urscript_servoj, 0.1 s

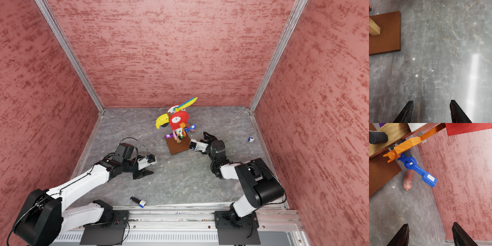R joints 20 90 25 51 2 -67, 390 -170 139, 92 30 -24, 33 -26 91, 49. L joints -23 67 32 -21 30 44, 218 117 99, 24 -64 -73, -96 -25 -9, 44. Camera -124 -60 889, 64 0 -77, 0 -100 0
servoj([0.3446, 1.5681, 0.4347, 0.8879, 0.0299, -1.1755]) # right
rq_move(116) # right
servoj([-0.3962, 1.1781, 0.5620, -0.3638, 0.5157, 0.7647]) # left
rq_move(131) # left

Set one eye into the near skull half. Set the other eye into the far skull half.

servoj([0.2830, 1.4904, 0.4439, 0.7728, 0.0977, -0.9985]) # right
rq_move(118) # right
servoj([-0.4902, 1.1347, 0.6156, -0.6451, 0.3729, 0.9336]) # left
rq_move(130) # left
